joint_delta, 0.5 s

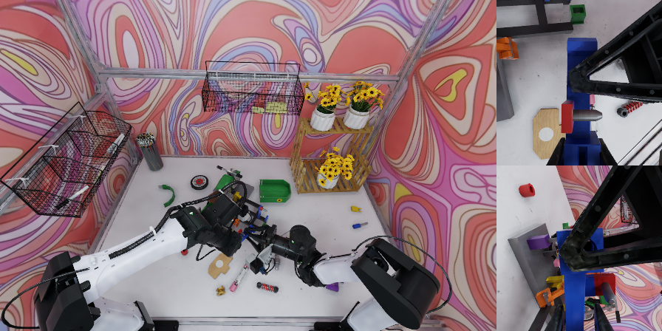R joints 39 92 22 60 -25 -82, 258 -1 132, 42 90 -14, 25 4 97, 24. L joints -48 82 66 -48 7 -12, 217 42 144, 21 -39 -90, -62 -76 19, 24. Camera -90 15 818, 70 -1 -72, 0 -100 2

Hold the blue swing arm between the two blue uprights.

R482459468482473494501 L501496500499500504476
